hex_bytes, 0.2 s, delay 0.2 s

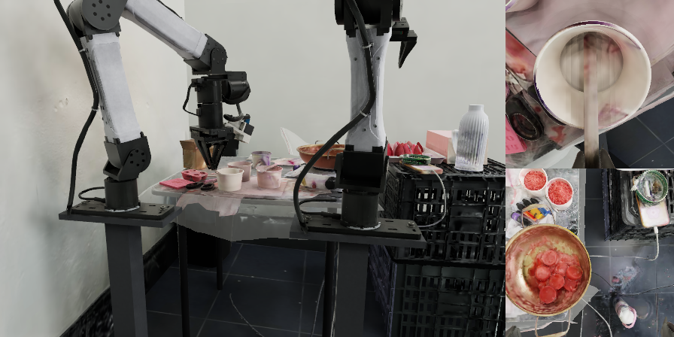R 286 -57 883, 10 89 45, 98 -2 -19, 92. L -96 176 867, 2 100 1, 59 0 -81, 8. Camera 248, 0 21 98, 100 0 0

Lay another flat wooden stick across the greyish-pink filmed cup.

8008008008008008000007DF80067382699F80FF94
